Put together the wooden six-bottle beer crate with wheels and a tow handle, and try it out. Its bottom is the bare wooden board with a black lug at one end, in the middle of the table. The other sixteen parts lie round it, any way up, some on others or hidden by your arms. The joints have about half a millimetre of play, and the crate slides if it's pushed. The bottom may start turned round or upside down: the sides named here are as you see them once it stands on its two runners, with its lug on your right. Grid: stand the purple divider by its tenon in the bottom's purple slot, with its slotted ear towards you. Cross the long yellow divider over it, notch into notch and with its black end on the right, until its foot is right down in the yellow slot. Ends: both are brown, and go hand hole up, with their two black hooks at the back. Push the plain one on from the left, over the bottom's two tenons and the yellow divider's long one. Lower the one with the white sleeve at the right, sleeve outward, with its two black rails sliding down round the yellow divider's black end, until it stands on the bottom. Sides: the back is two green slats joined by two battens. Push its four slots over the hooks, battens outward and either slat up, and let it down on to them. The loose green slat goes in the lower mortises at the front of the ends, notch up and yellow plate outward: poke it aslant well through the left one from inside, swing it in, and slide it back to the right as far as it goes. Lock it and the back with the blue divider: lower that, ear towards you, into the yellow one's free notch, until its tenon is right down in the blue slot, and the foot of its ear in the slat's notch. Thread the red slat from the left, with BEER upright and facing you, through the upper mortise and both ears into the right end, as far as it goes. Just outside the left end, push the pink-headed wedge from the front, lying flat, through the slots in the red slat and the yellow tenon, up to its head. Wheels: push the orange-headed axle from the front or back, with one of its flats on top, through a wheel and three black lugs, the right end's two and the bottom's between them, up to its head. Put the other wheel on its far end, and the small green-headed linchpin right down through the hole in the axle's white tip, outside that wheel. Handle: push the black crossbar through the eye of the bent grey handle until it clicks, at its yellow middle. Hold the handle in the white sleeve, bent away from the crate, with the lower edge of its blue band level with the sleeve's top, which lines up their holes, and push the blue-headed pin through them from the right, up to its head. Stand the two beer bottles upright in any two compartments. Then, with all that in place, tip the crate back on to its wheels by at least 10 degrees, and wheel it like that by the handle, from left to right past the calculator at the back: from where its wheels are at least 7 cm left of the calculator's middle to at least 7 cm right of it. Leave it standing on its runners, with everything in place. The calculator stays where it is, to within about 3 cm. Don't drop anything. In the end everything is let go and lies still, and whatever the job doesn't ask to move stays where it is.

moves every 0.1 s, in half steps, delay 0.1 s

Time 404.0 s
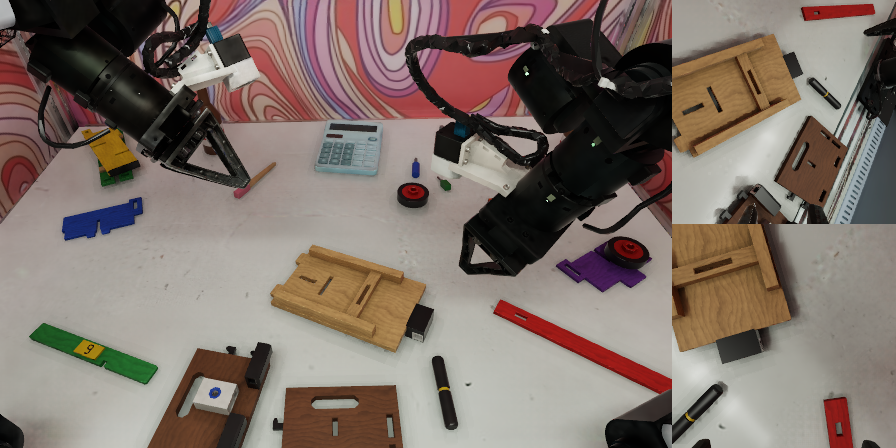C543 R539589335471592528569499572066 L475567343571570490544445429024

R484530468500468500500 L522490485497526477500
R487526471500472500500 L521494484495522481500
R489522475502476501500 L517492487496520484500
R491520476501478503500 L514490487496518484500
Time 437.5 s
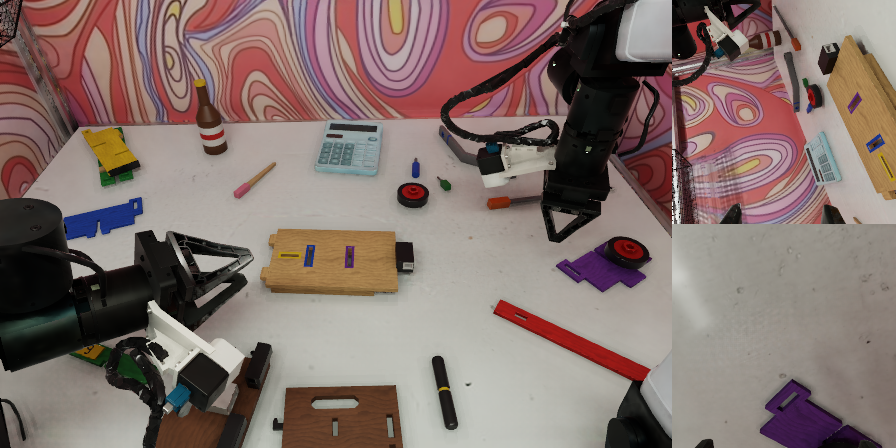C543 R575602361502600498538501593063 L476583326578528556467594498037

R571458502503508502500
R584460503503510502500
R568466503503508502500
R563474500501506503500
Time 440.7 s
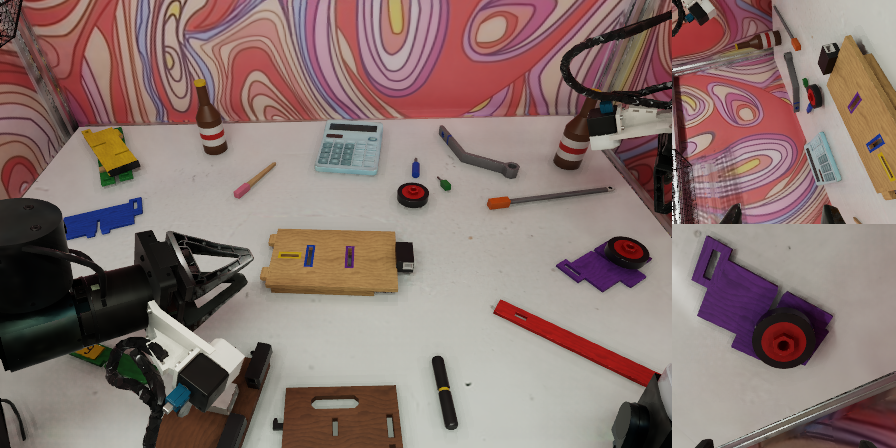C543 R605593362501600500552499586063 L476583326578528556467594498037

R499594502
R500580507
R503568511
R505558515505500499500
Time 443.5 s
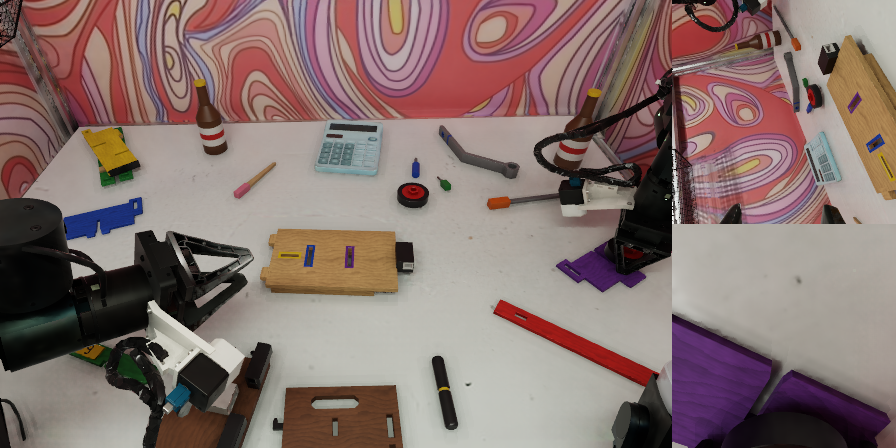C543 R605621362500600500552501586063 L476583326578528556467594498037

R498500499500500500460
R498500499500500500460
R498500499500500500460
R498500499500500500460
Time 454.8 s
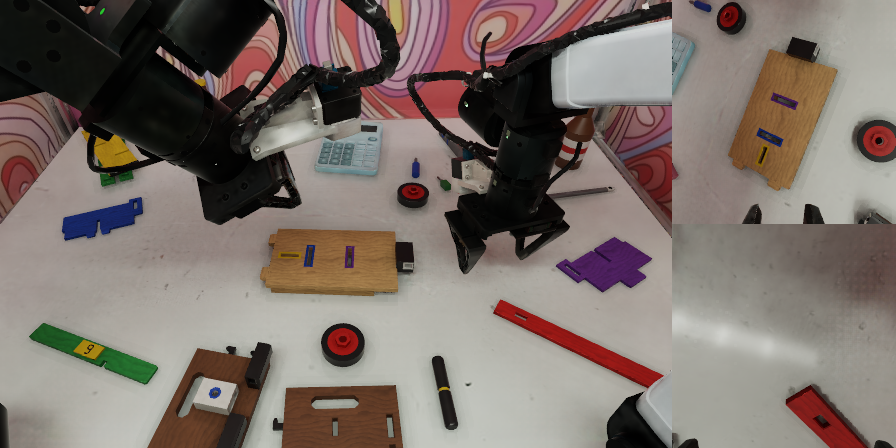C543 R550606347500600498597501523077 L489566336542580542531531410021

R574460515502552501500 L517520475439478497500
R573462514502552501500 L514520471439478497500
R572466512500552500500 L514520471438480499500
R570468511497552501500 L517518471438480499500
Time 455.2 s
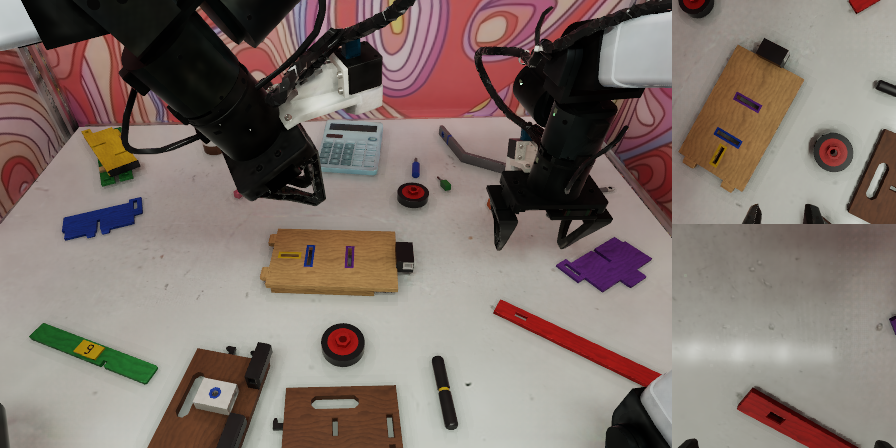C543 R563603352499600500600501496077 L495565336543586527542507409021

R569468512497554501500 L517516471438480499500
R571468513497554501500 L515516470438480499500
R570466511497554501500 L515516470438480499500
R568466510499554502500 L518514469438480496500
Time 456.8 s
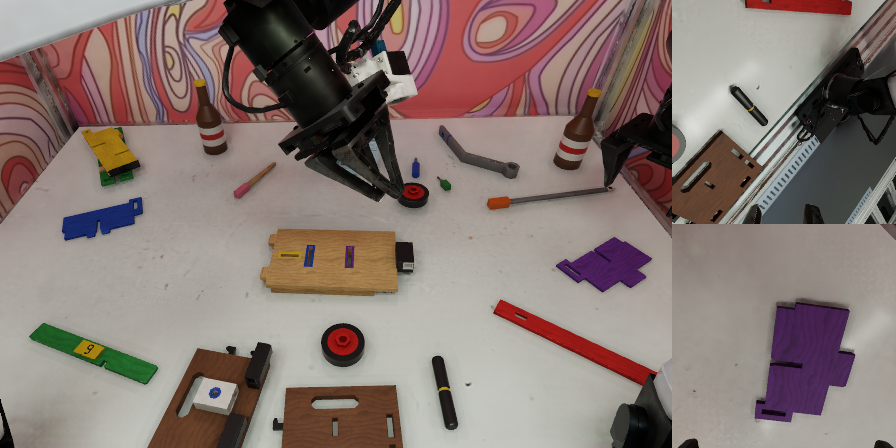C543 R601597367499600501561501421077 L512564333557577473562437453021

R515474490499518502500 L500508484473496503500
R515474490499518502500 L499508486473496503500
R515474490499518502500 L499508486473496503500
R507476488497512501500 L498508487477496503500
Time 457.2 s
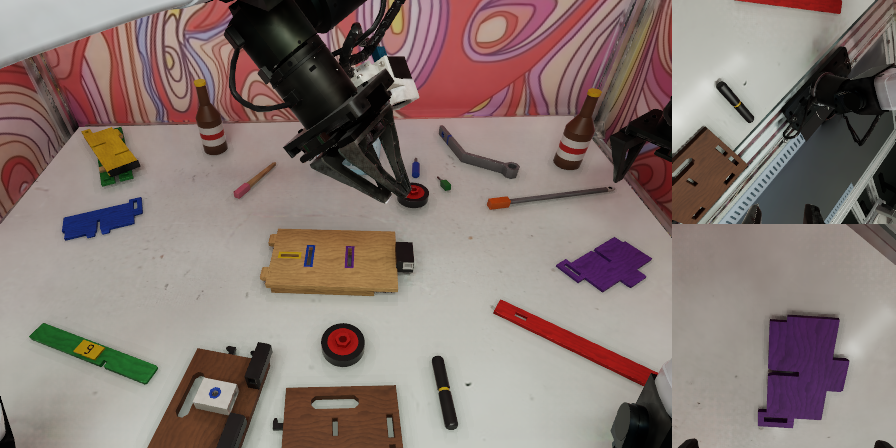C543 R604596368499600501555501417077 L513564333559575469563433459021

R501476487497510501500 L495510488481498505500
R497478485497506501500 L493508489484500504500
R497476485 L493510489486500504500
R496476486 L493510489485500505500
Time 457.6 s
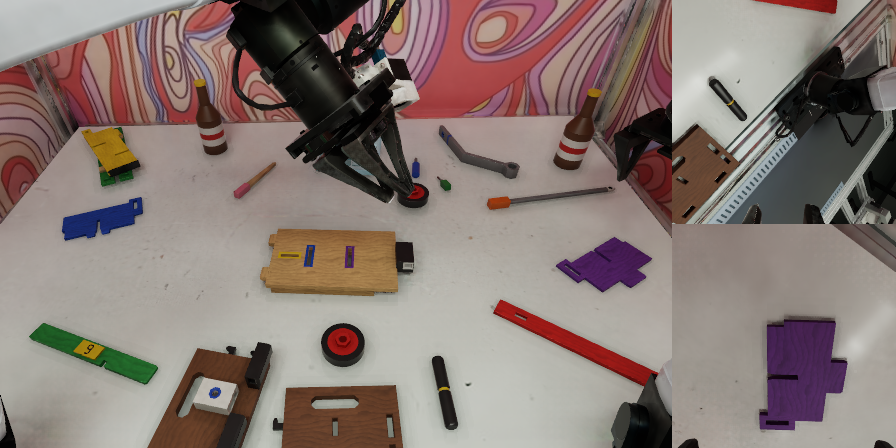C543 R605596368499600501553501415077 L514564333560573468563432462021

R498476487 L492512491485500505500
R498480487 L492512491488500505500
R499484490 L492510493491500504500
R500488493 L495504493
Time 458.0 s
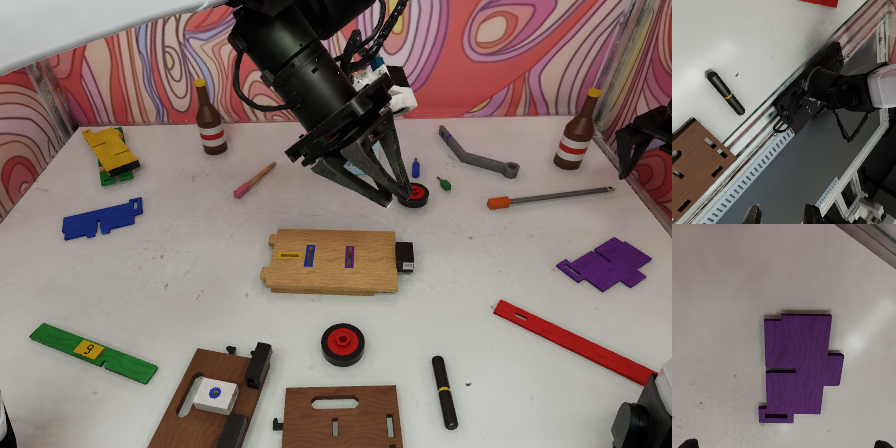C543 R605595368499600499552500414077 L514565332559572465564431466021

R502488497 L497504494
R503488499 L498504496
R502488501 L498504499
R502490501 L500504500
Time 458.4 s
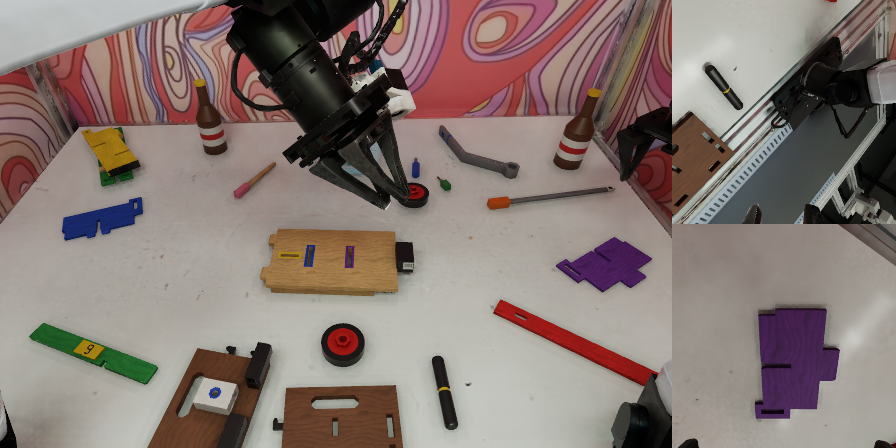C543 R605594367498600498551500414077 L513565332559572463564431467021

R502494501
hold
hold
hold
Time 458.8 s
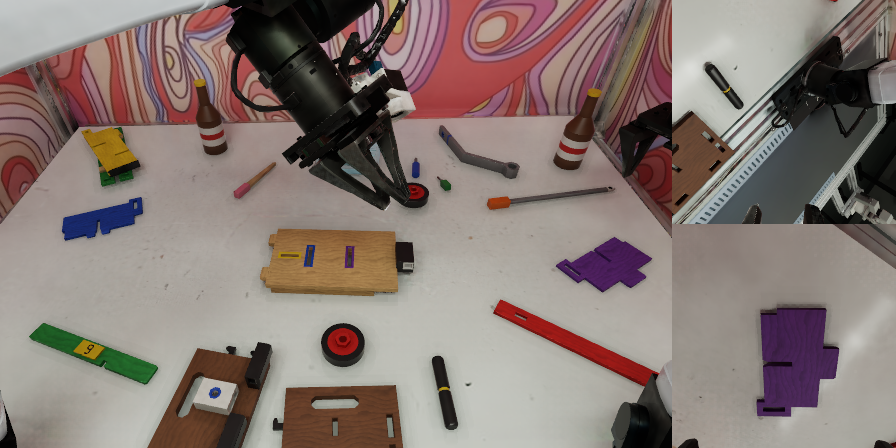C543 R605593367499600500551500414077 L513565331559572463564431467021

hold
R502524501503500495511
R502546501508500491511
R503574499509500484506
R504588505514500480500
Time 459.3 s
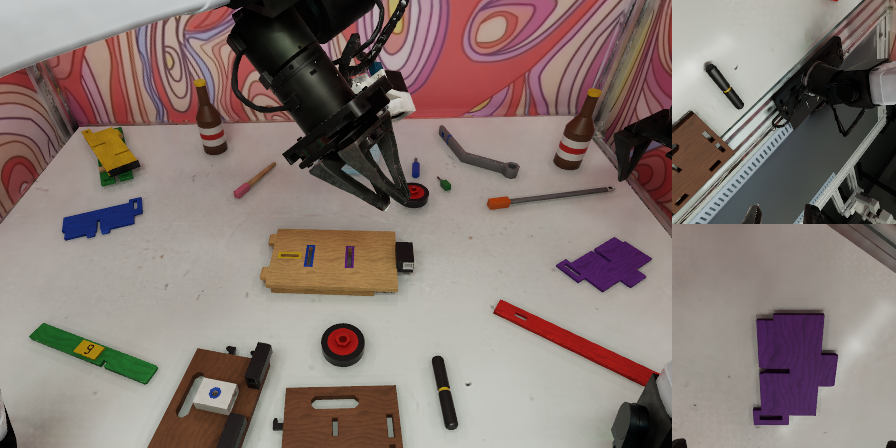C543 R605596365501600501551500414087 L513565331559572463564431467021

R509582517517500480500
R509576524519498479500
R509564528519498479500
R509558524518498481500
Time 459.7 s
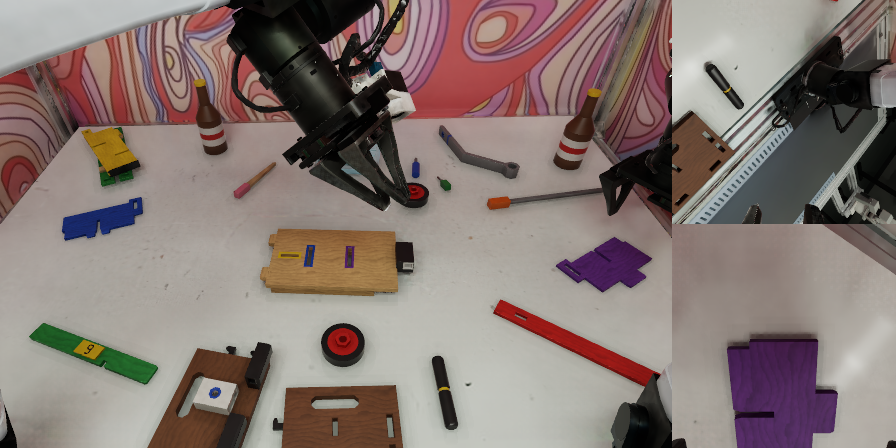C543 R606610363509600504550499414087 L513565331559572463564431467021

R506540522514500485500
R507534520511500490500
R505530519508500493500
R503536511505498496500
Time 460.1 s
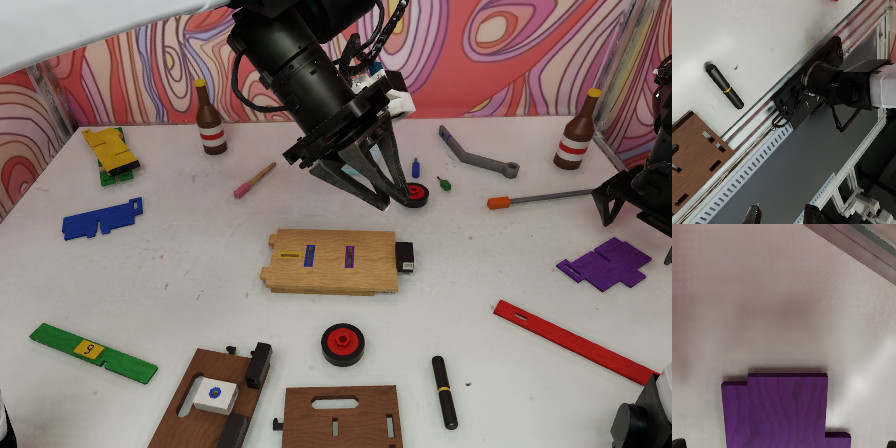C543 R607615365515598509550500414087 L513565331559572463564431467021

R500540504
R499540502
R497538498
R496542495495498501500
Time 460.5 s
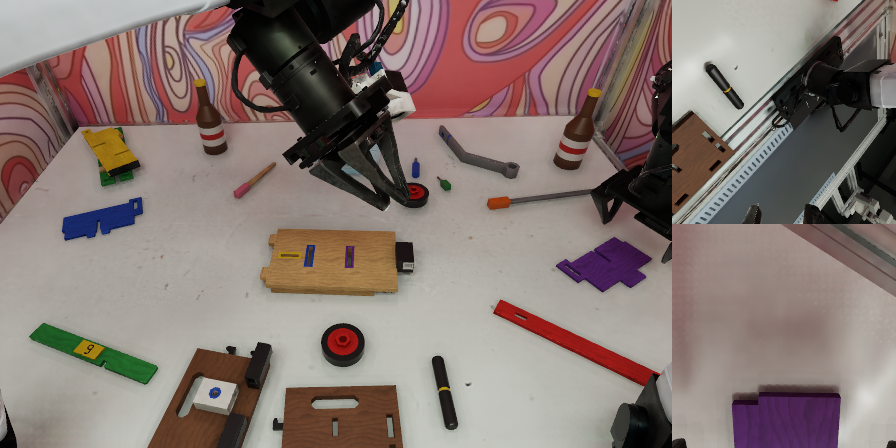C543 R608616367517598513550503414087 L513565331559572463564431467021

R495548493492498502500
R494552494492498502500
R492546493492498502500
R492540491492498502500
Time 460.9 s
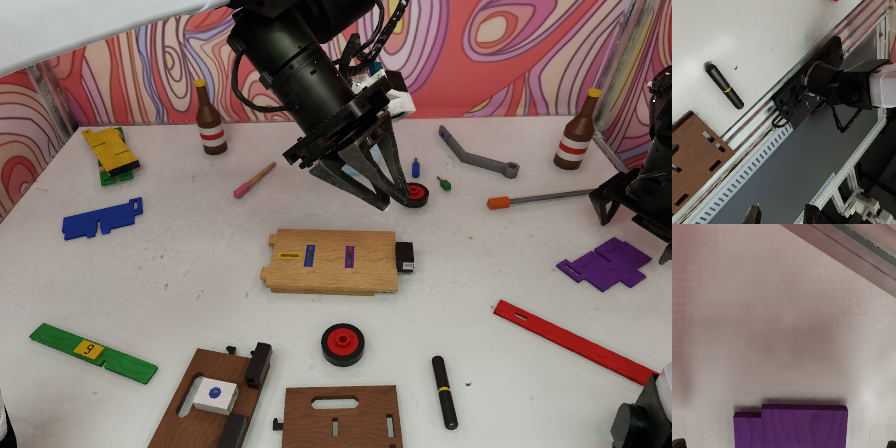C543 R608618368517598513550503414087 L513565331559572463564431467021

R492534491494498503500
R492534491494498503500
R492534491492498502500
R493534489492498502500
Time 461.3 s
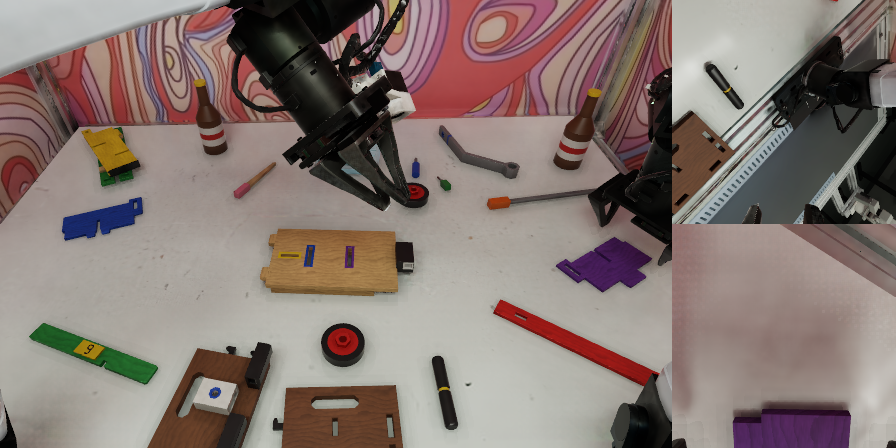C543 R608619368517598513550503414087 L513565332559572463564431467021

R493530489494498503500
R495518493
R497508498
R497508498
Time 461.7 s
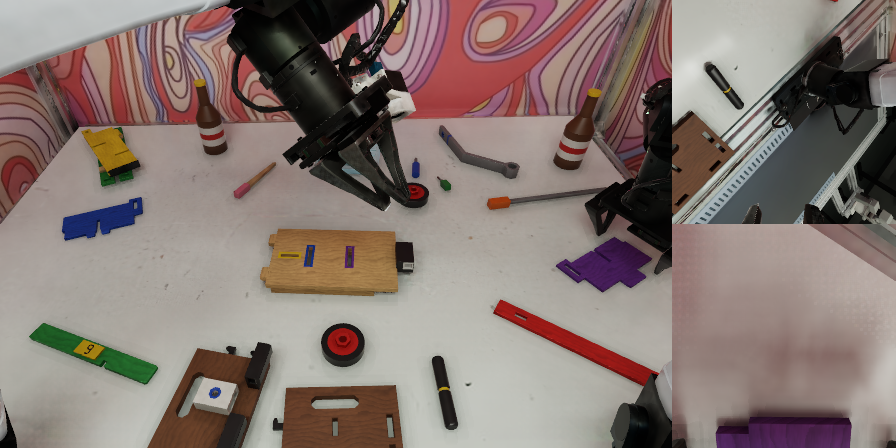C543 R608622367516598511550501414087 L513565332559572463564431467021

R497508498
R498506499
R498508499
R498506499
R498508499
R498506499
R498506499
R498506499
R498506499500498500460
R498506499500500500460
R496506500499498502460
R497506498499500502460
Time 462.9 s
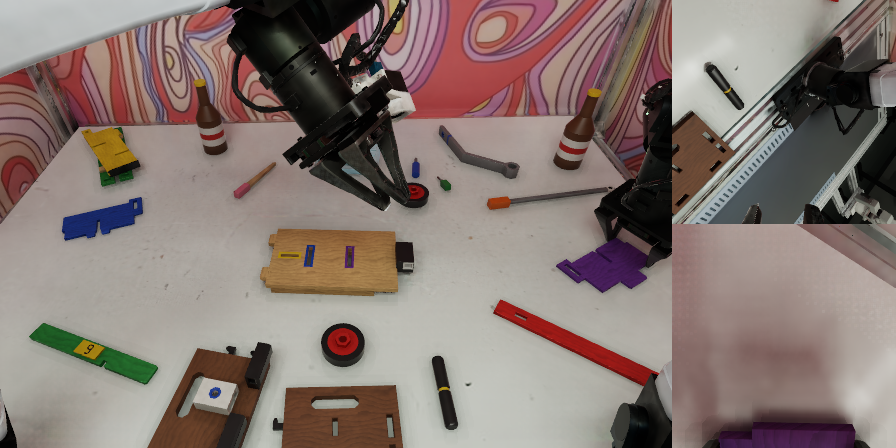C543 R608622367517598511550501414057 L513565332559572463564431467021

R497506498499500502460
R495506497499500502460
R497506498
R497506498
R495506497
R495506497
R495506497
R495506497
R497506498
R495506497
R495506497
R495506497
R497506498
R497506498
R495506497
R498478499
R500448500500500500490
R468428488507494508490
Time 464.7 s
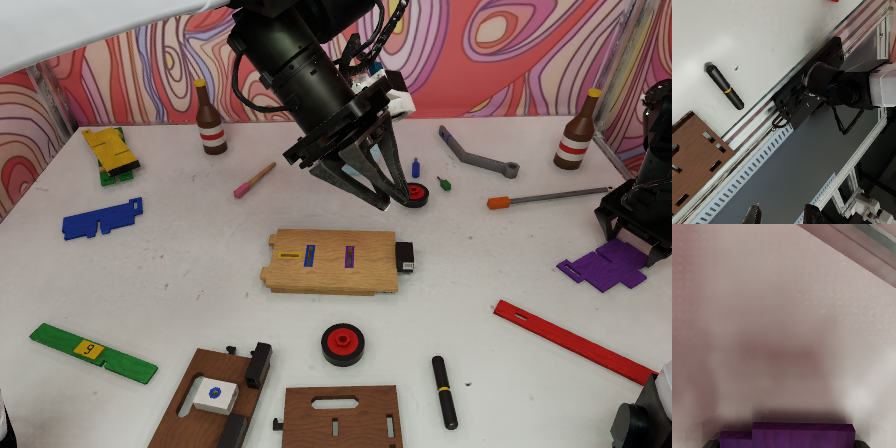C543 R608622366517598510550500414057 L513565332559572463564431467021

R438408480517488515490
R416406474526482520490
R404422470527480525490
R404444470524478526490
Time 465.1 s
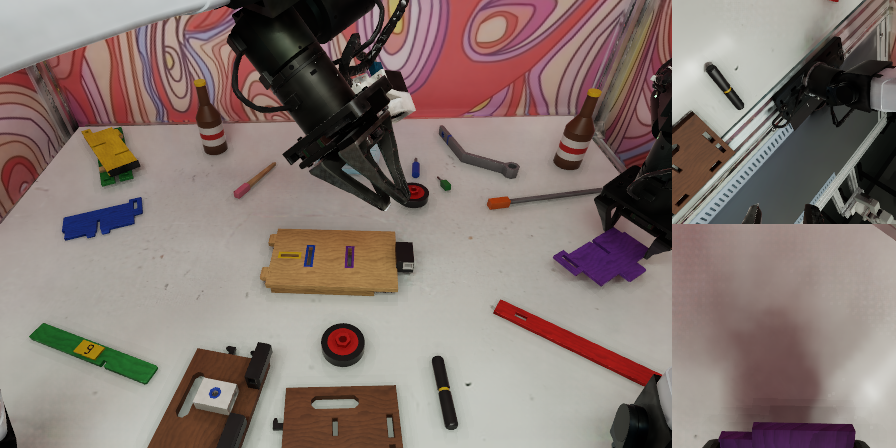C543 R601612363511598518554509416057 L513565332559572463564431467021

R406456471522478526490
R404454470522478526490
R407448473524480526490
R407446473526480527490
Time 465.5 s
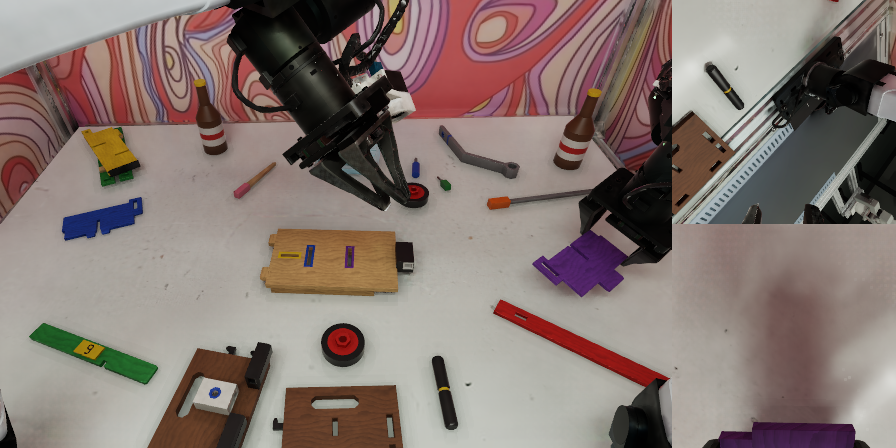C543 R588608356498597526559522422057 L513565332559572463564431467021

R405448472526480527490
R405450472525480528490
R405450472525482528490
R406448471525482528490
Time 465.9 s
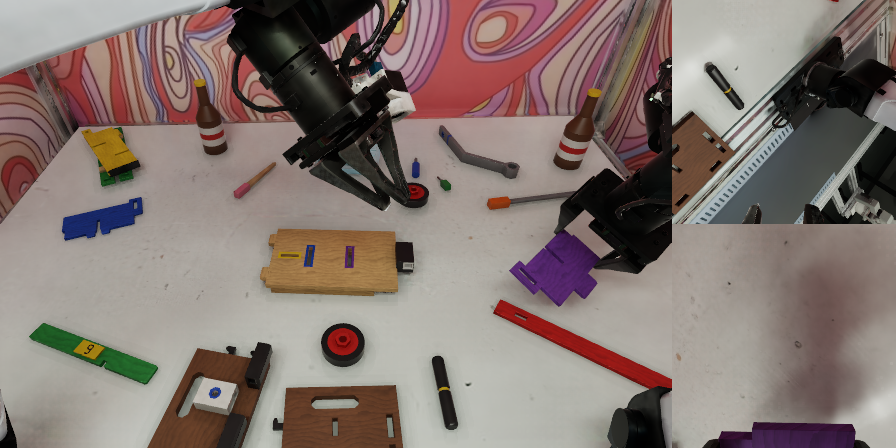C543 R575603351485592536564537432057 L513565332559572463564431467021

R406448471524484530490
R405448468524484530490
R405450468521484531490
R410450468522484529490
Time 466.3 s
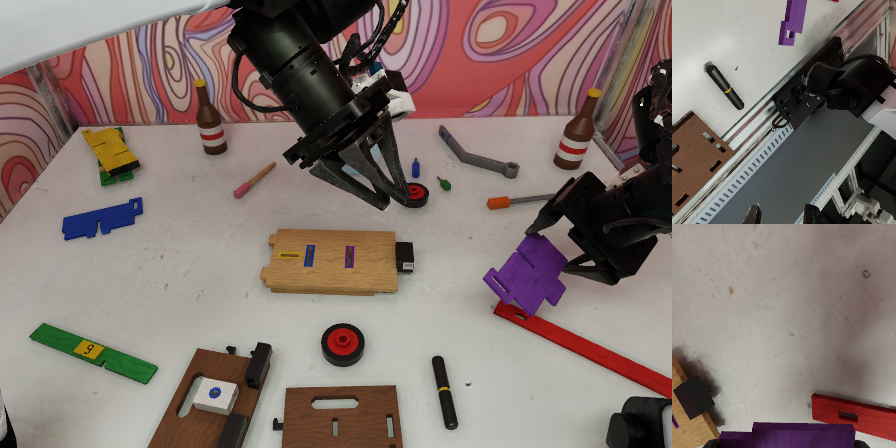C543 R562598346472586543565550443057 L513565332559572463564431467021

R435458481516490523490
R444460486517492522490
R449460489516492521490
R447460488517492519490
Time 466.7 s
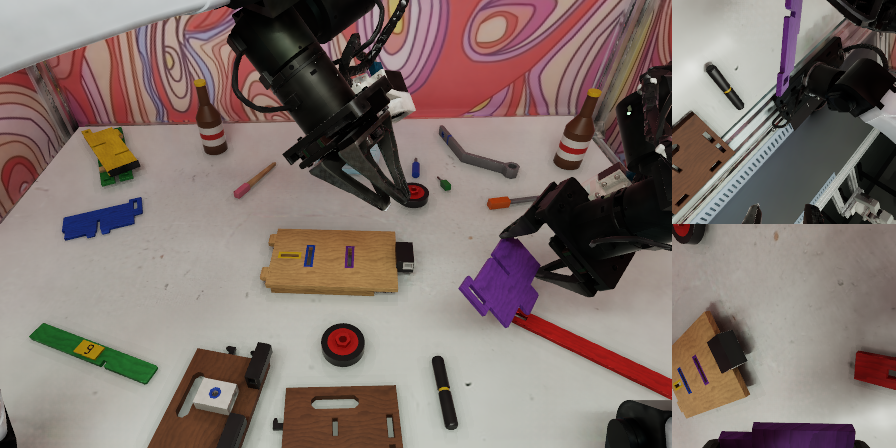C543 R552595341462580546563559450057 L513565332559572463564431467021

R454458492517492519490
R461462496515494518490
R471468497513496514490
R473468498514496513490
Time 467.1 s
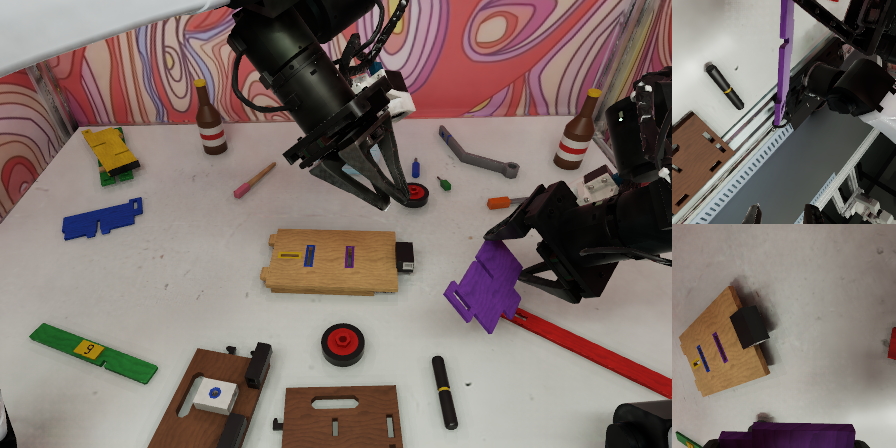C543 R547593339456576548562565455057 L513565332559572463564431467021

R473466498514496513490
R473466498514496513490
R473466498514496513490
R473468498512496512490
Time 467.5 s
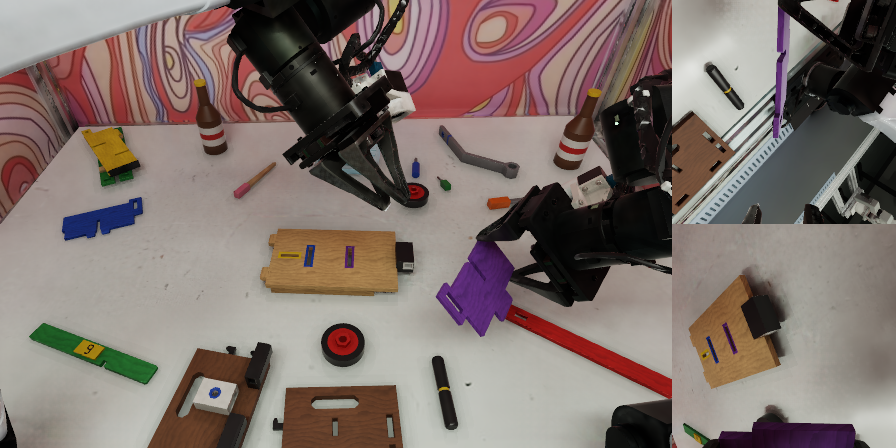C543 R544592338453573549561567457057 L513565332559572463564431467021

R479468500513496510490
R485470503511498509490
R491472504510500506490
R491474504510498506490
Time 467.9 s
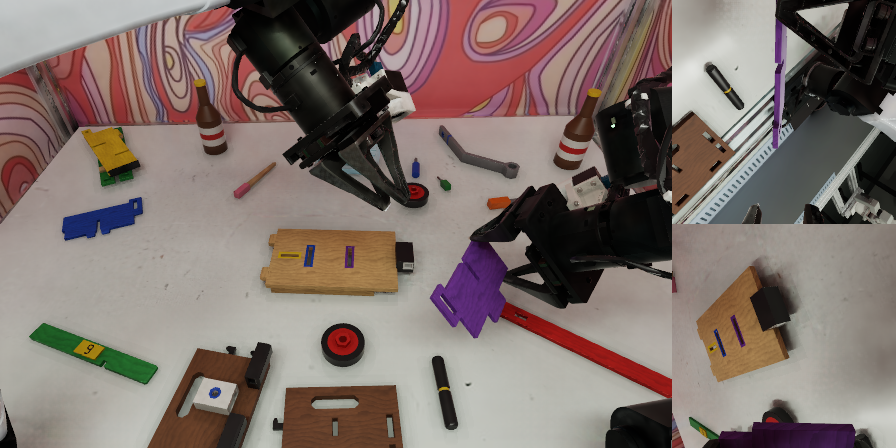C543 R542591337451572549560569459057 L513565332559572463564431467021

R493474505510498506490
R493474505510498506490
R493476505509498505490
R494482503506498506490
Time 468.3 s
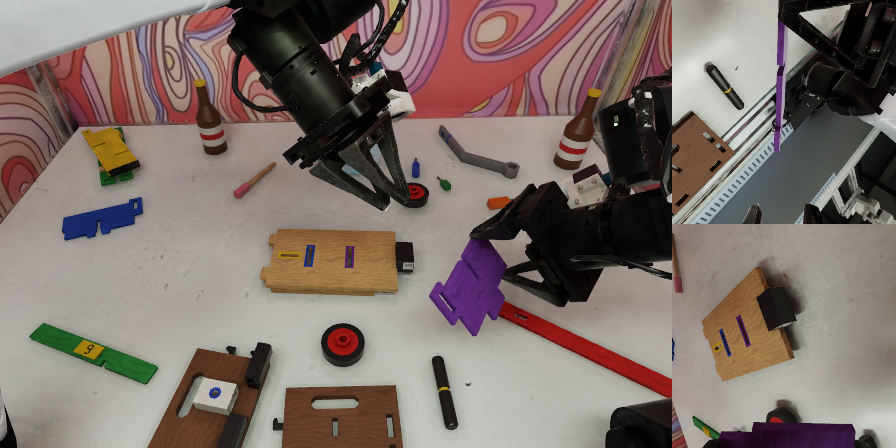C543 R542590337450570551559570460057 L513565332559572463564431467021

R495486501
R496488502
R498490503
R501492503
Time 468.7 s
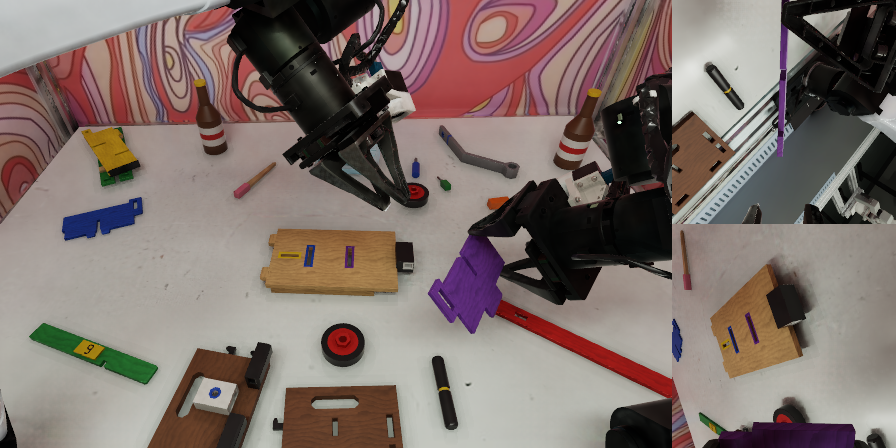C543 R541589337448569551558572462057 L513565332559572463564431467021

R501494503
R501494503
R501496503
hold
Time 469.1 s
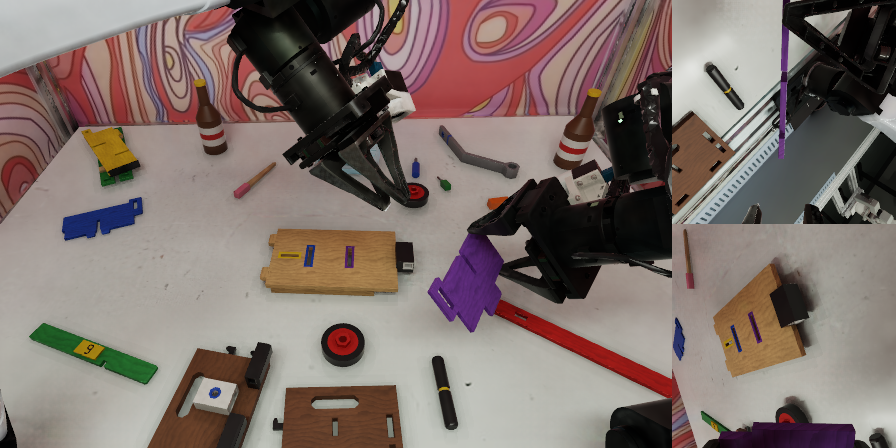C543 R540588337448568551558572463057 L513565332559572463564431467021

hold
hold
hold
L517522487500502500514
L535542476500502500514
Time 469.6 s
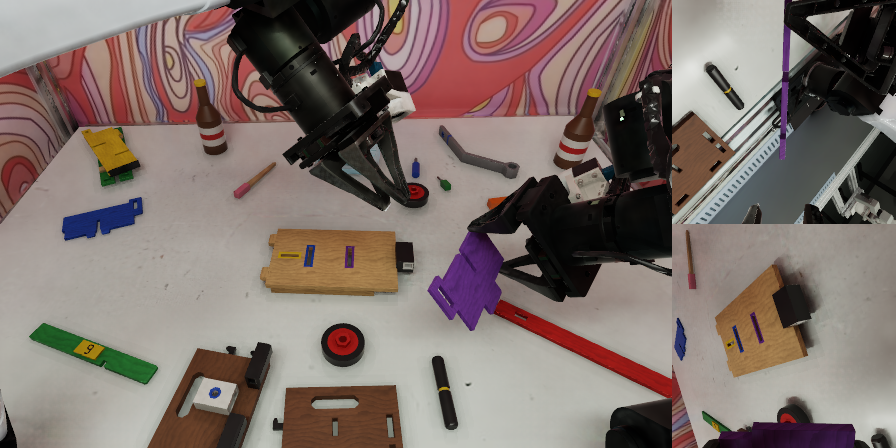C543 R540588338448568551558573463057 L513565332559572463564431467023

L531540479500500500508
L539538477
L544534484506498494500
L544538484507498495500
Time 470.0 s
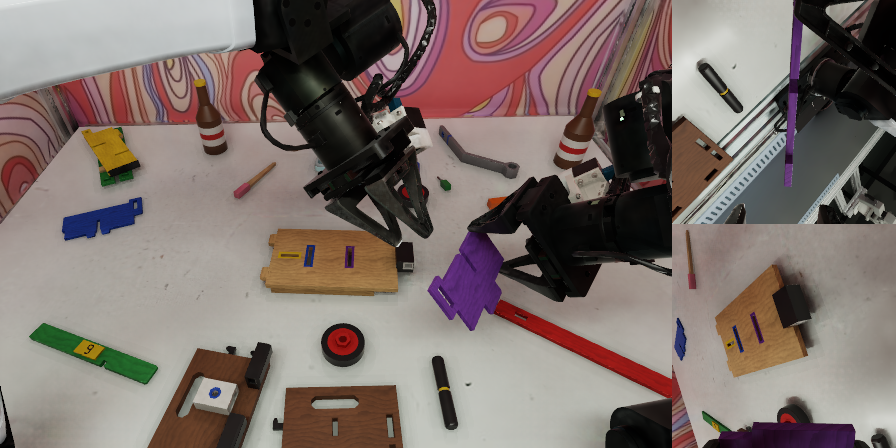C543 R540588338448568551558573463057 L518574327556573461565432468034

L536522491507498495500
L532516493506498494500
L528516496505496496500
L525522494
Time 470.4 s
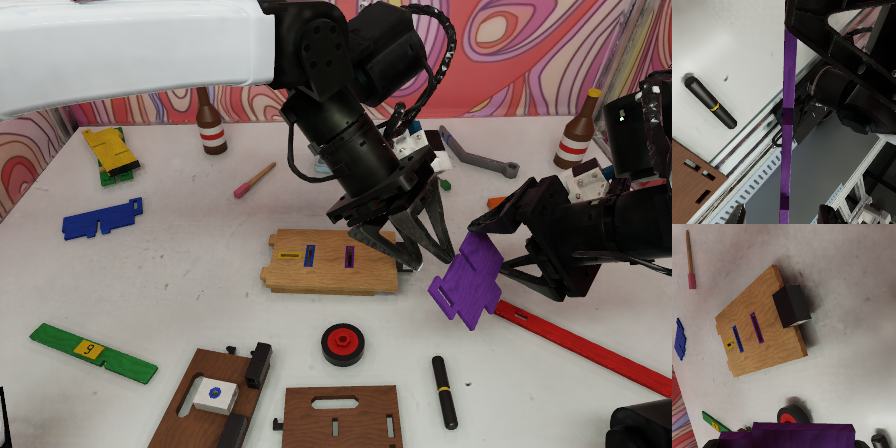C543 R540588338448568551558573463057 L523579325557573462564431466034

L523520492
L520518493
L518518497
L514522496
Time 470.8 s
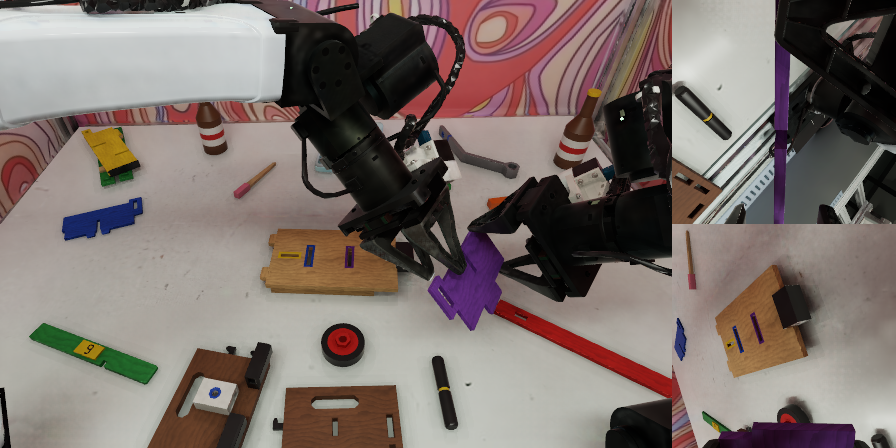C543 R541588338448568551558573463057 L526581323558572463564431466034

L515520495
L513520494
L512516495
L508512498
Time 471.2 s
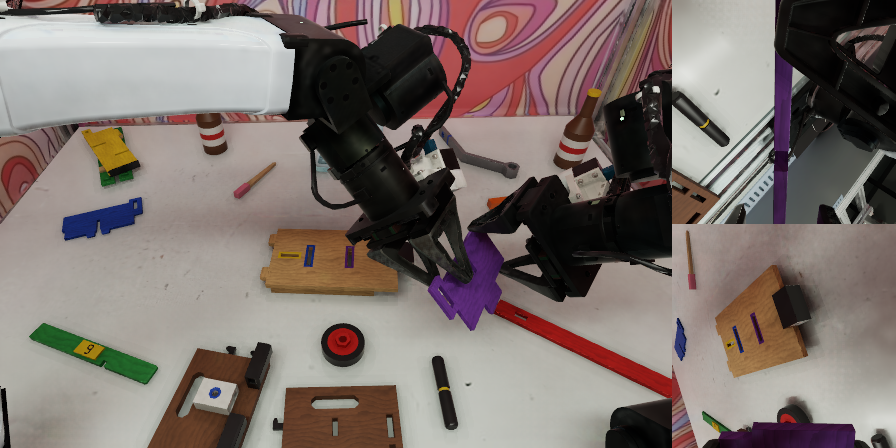C543 R541588338448568552558573463057 L528583322558572463564431466034

L504510500
L502508501
L502508501
L503508499
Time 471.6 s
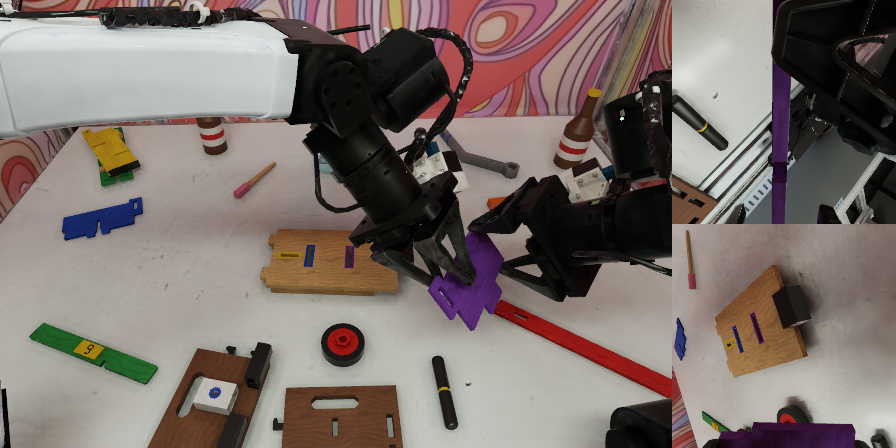C543 R541588338448568552558573463057 L528584322558572463564431466034

L503504499
hold
hold
hold
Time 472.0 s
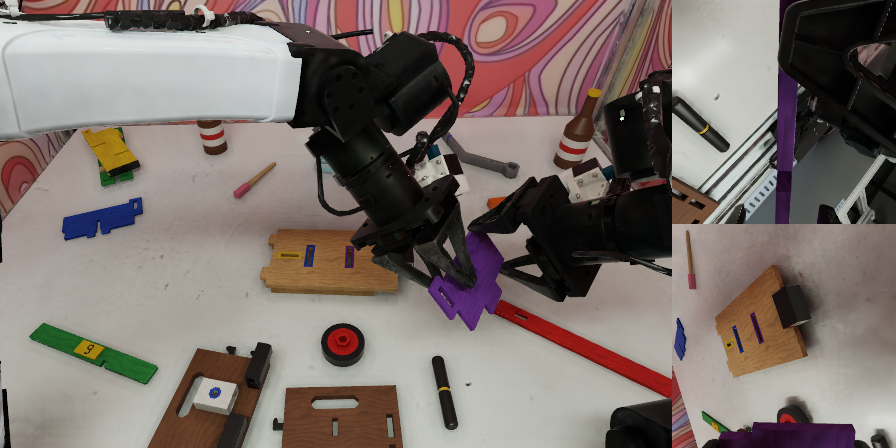C543 R541588338448568552558573463057 L528585322558573464565432466034

hold
L500500500501500498465
L500500500501500498465
L498500499500500500486
L497498501
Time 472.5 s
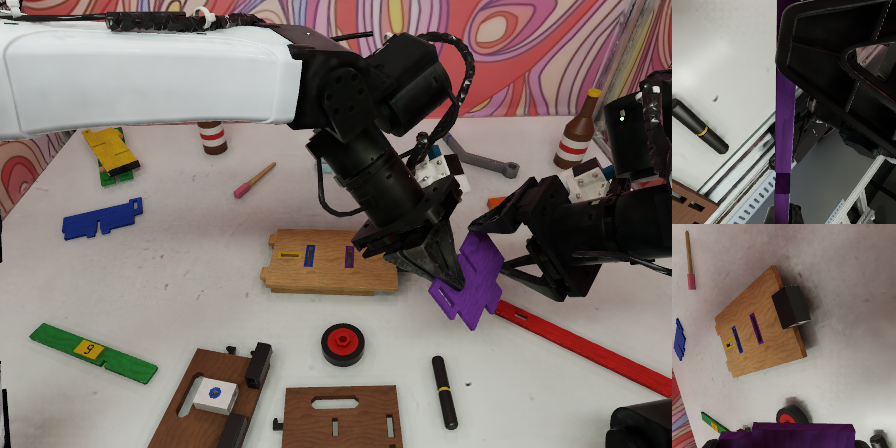C543 R541588338448568552558572463058 L529585322559572464564431466004

hold
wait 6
R500500500500502500531
R500500500500502500531
R500500500500502500526
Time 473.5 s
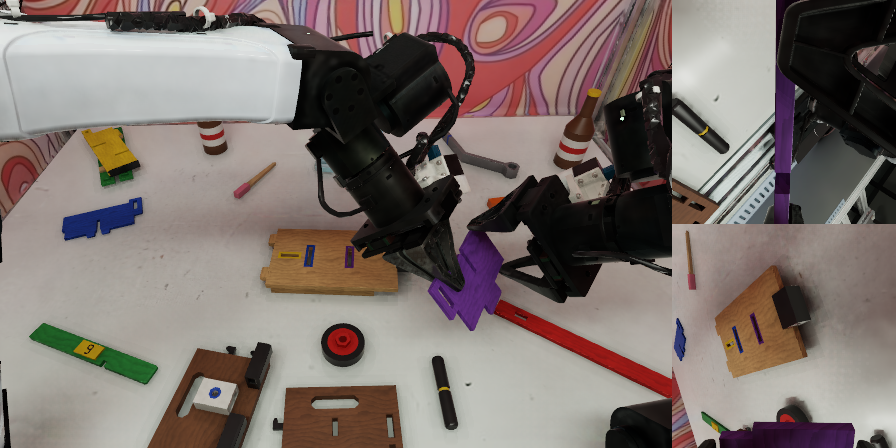C543 R541588338448568552558573463073 L528585322558573464565432466004

L506494501
L508492502501502494496
L508492502501502494496
L508492502501502494496
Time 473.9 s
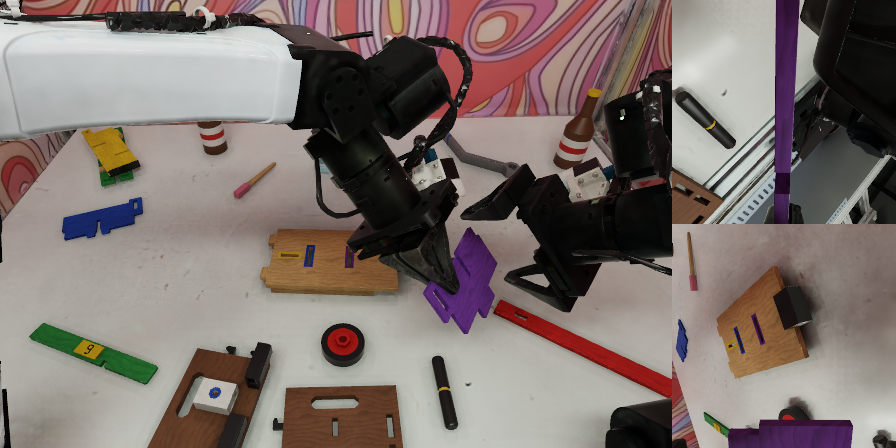C543 R540588338448568552557573463087 L527586322556574464566433467005

L507492500501502494496
L505494499
L504496498
L501496498
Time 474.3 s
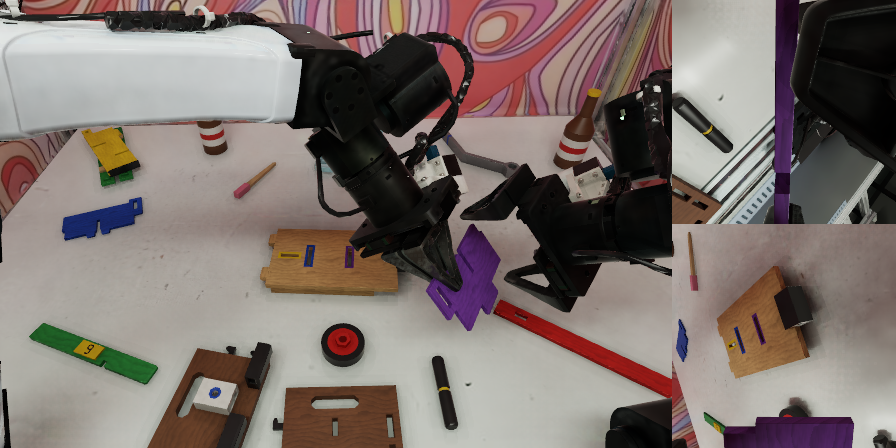C543 R540587338448568552557573463087 L528585322558573464565432466005

R514488487
R525474477
R526466467504496493500
R516462461509490489500
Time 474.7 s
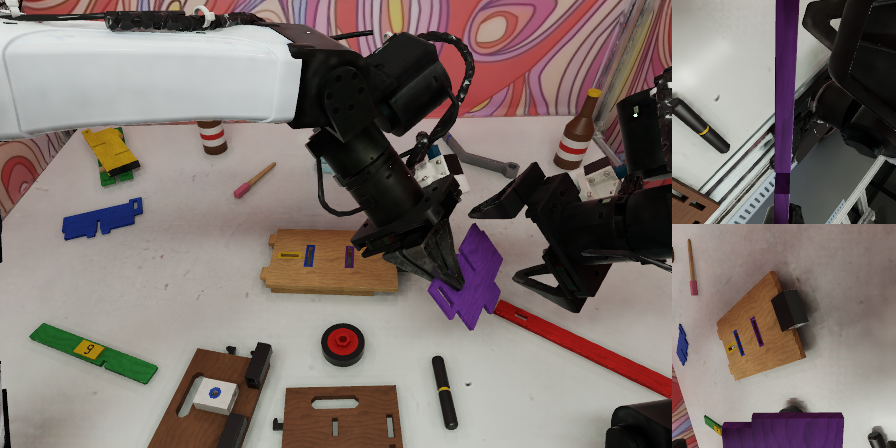C543 R543585337450568554557573462087 L529585322558573464565432466005

R488490465514486480500 L488506512502496508496
R471516478516488472500 L480510526504490516496
R476524490511492477500 L466518543509482528496
R500526507505506484500 L451526560514476540496
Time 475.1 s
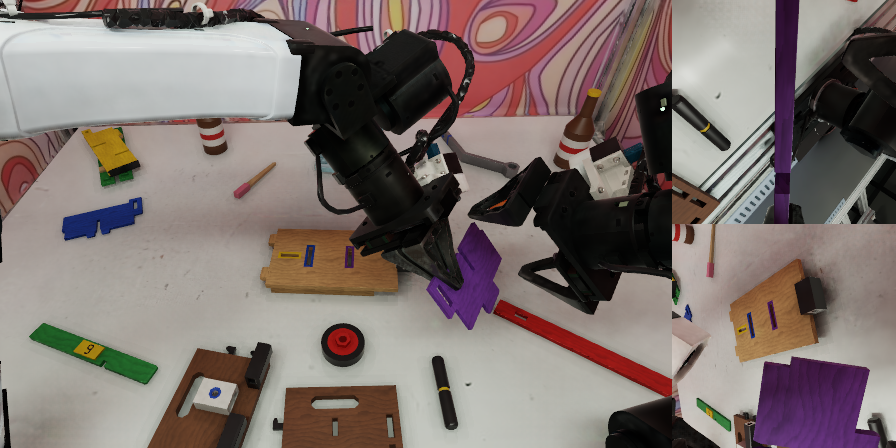C543 R539581331448565556566572477087 L528584323557574465566433466005

R503526518511512481500 L438540570513470549496
R481530517521506475500 L430548573513468556496
R462540513528500468500 L424550571512466558496
R466538522535506465500 L423548569514466559496
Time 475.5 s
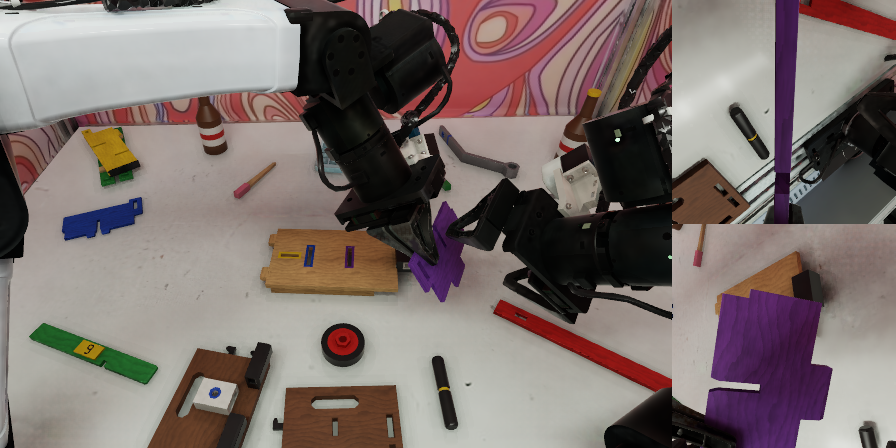C543 R535585330453567557574565484087 L523585332548585476579447469005

R472532532540512463500 L419546568514466559496
R474530536541514461500 L416544569513464561496
R473526538543512462500 L414544568513464561496
R472524537546512464500 L412542567513464561496
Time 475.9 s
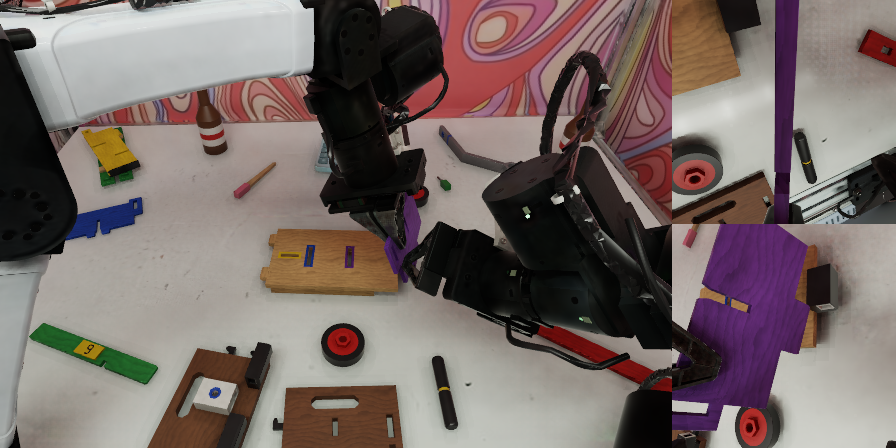C543 R526592330462566565586551499087 L516589342531594488592467477005

R469522533546508464500 L413538563512466558496
R467520529547506463500 L413536558512468558496
R465516528548504465500 L427548538508474546496
R469514526545502466500 L441558521505482535496
